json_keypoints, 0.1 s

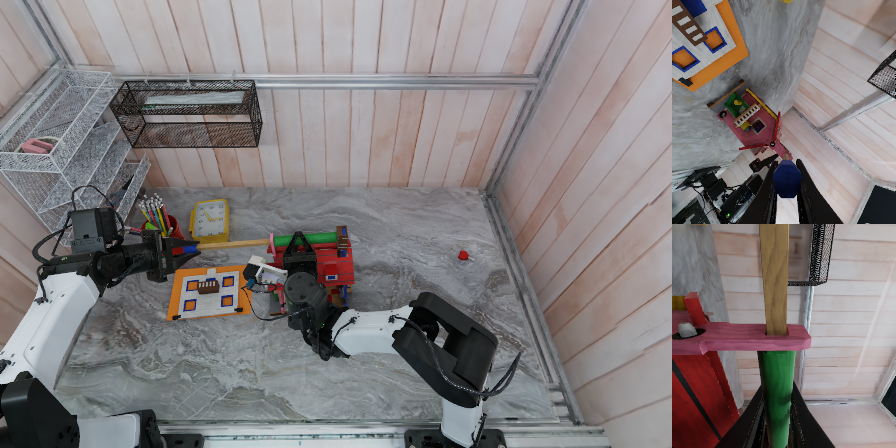R 361 10 233, 100 8 2, -2 0 100, 22. L 341 236 236, 56 -66 -50, 71 6 71, 20. Camera -124 -62 877, 64 -1 -77, -1 -100 0
{"right": {"points": [241.5, 0.0, 231.0, 361.5, 9.8, 212.5, 360.7, 9.7, 254.0]}, "left": {"points": [274.2, 314.7, 296.6, 355.4, 236.8, 250.5, 327.4, 234.3, 222.5]}}

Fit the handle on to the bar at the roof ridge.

{"right": {"points": [241.4, 0.3, 230.1, 361.6, 10.2, 199.2, 360.3, 10.0, 265.4]}, "left": {"points": [274.4, 314.4, 296.1, 354.0, 235.4, 249.4, 327.6, 233.1, 223.2]}}
